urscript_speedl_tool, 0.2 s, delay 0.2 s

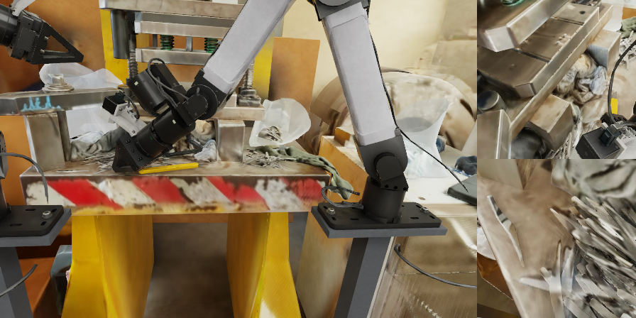R -226 254 572, -72 63 28, 36 0 93, 16. L -289 41 560, 67 38 64, 63 16 -76, 29. Camera 274, 2 37 93, 100 -6 0

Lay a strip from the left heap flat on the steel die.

speedl(in_tool([0.020, -0.006, -0.043, 0.03, -0.06, -0.02]), a=5) # right
rq_move(255) # right
speedl(in_tool([0.000, 0.000, 0.000, 0.00, 0.00, 0.00]), a=5) # left
rq_move(174) # left
